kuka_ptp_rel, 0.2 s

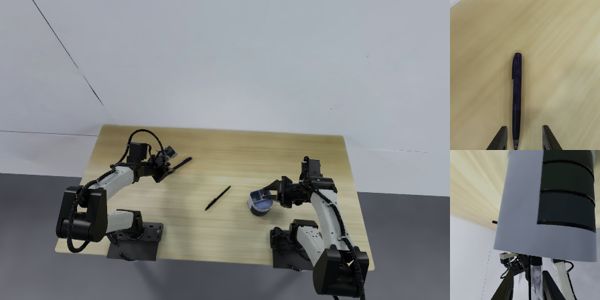R joints -2 51 32 -60 -51 96, 142 -182 129, 13 78 -61, -99 9 -10, 28. L joints -3 72 26 -13 29 38, 260 215 53, 43 -51 -75, -76 -65 1, 34. Camera -175 -37 979, 50 2 -86, 5 -100 1

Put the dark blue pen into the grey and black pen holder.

R: PTP_REL {A1 -0.54, A2 0.31, A3 0.60, A4 -1.45, A5 -0.18, A6 -1.22}
L: GRIP(33.6)
